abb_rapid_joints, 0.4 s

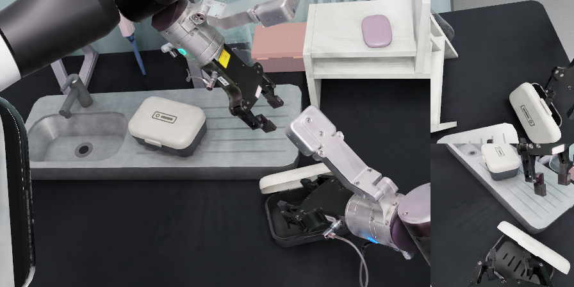R joints 51 71 -83 -119 62 14 -1, 386 -96 113, 49 65 -58, 80 -60 -1, 40. L joints -88 14 95 -55 -38 25 -64, 505 -45 157, -6 -50 -86, -99 12 0, 41. Camera -5 -189 760, 57 28 -77, 18 -96 -22
T_ROB_R: MoveAbsJ [50.8,70.9,-83.3,-119.3,61.7,14.5,-1.1], vmax, fine, tool0;
T_ROB_R: g_MoveTo 40.4;
T_ROB_L: MoveAbsJ [-87.7,14.1,94.7,-55.3,-37.6,25.2,-64.0], vmax, fine, tool0;
T_ROB_L: g_MoveTo 40.8;

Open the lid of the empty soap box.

T_ROB_R: MoveAbsJ [53.1,68.1,-81.9,-116.9,63.2,16.9,-0.1], vmax, fine, tool0;
T_ROB_R: g_MoveTo 39.7;
T_ROB_L: g_MoveTo 40.0;
